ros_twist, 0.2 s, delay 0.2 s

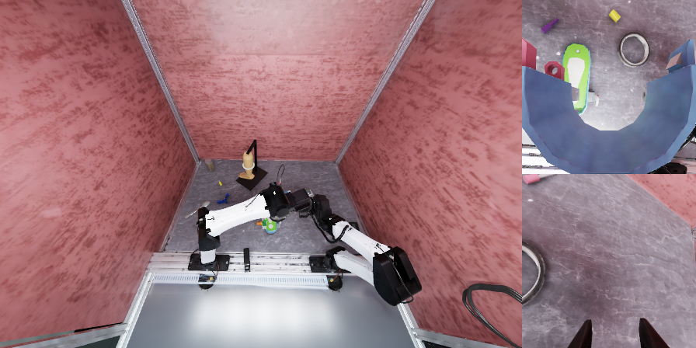R 312 -254 114, 83 -6 -56, 26 -84 48, 36. L 175 -43 261, 43 -14 -89, 22 -94 25, 14. Camera -130 52 873, 64 0 -77, 1 -100 1

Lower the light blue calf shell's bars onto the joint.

right_twist: {linear: {x: -0.003, y: -0.001, z: -0.005}, angular: {x: 0.00, y: 0.00, z: 0.00}}
right_gripper: {position: 0.036}
left_twist: {linear: {x: -0.031, y: -0.006, z: -0.025}, angular: {x: 0.15, y: -0.04, z: -0.13}}
left_gripper: {position: 0.000}
